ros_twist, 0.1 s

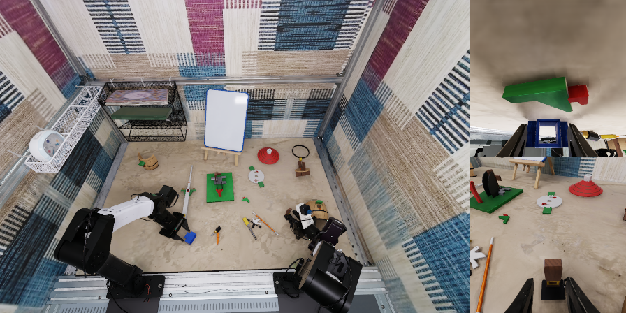R 242 -309 51, 81 47 -36, 49 -87 -3, 30. L 183 151 20, -22 -45 -86, 89 -46 2, 42. Camera -107 -65 902, 62 -1 -78, -2 -100 -1

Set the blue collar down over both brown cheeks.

right_twist: {linear: {x: 0.012, y: 0.004, z: -0.006}, angular: {x: 0.00, y: 0.04, z: 0.01}}
right_gripper: {position: 0.030}
left_twist: {linear: {x: 0.000, y: 0.003, z: 0.004}, angular: {x: 0.00, y: 0.00, z: 0.00}}
left_gripper: {position: 0.037}
